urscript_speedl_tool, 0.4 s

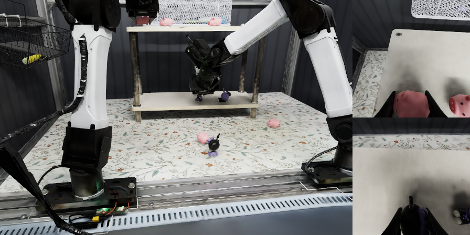R 90 260 913, -10 67 73, 99 0 13, 33. L -115 -1 898, -11 65 76, 99 0 15, 43. Camera 364, 0 37 93, 100 0 0

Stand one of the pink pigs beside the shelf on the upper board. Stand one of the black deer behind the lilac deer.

speedl(in_tool([0.001, -0.001, -0.001, 0.02, -0.01, -0.01]), a=5) # right
rq_move(129) # right
speedl(in_tool([-0.002, 0.000, 0.000, 0.00, -0.01, -0.01]), a=5) # left
rq_move(100) # left
